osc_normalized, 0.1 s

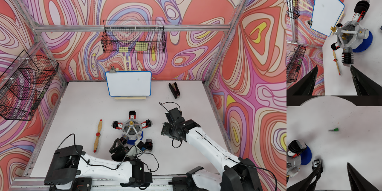R 242 -208 107, 37 10 -92, -27 -94 -22, 61. L 152 47 162, 90 23 -37, -21 -50 -84, 75. Camera -124 -58 881, 64 0 -77, -1 -100 0

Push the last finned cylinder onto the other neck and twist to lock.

[-0.045, 0.072, -0.033, -0.019, -0.070, 0.025, -0.42, 0.005, 0.062, -0.005, -0.002, 0.073, 0.033, -0.73]
